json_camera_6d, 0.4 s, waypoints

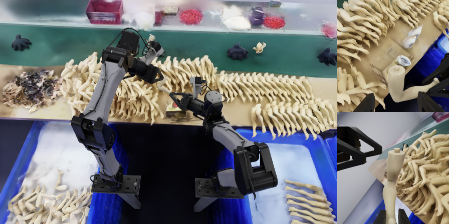R 21 -73 868, -84 -44 30, 38 -9 92, 16. L -47 -152 842, 59 11 80, 67 48 -57, 50. Camera 951, 1 -52 -85
{"right": {"position": [0.021, -0.073, 0.868], "rotation": [0.380, -0.891, -0.247, 0.380, -0.093, 0.920], "gripper": 0.016}, "left": {"position": [-0.047, -0.152, 0.842], "rotation": [0.441, -0.872, -0.210, 0.672, 0.477, -0.566], "gripper": 0.050}}

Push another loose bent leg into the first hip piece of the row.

{"right": {"position": [0.021, -0.074, 0.867], "rotation": [0.379, -0.891, -0.251, 0.381, -0.097, 0.919], "gripper": 0.000}, "left": {"position": [-0.042, -0.146, 0.856], "rotation": [0.450, -0.875, -0.179, 0.666, 0.463, -0.585], "gripper": 0.050}}
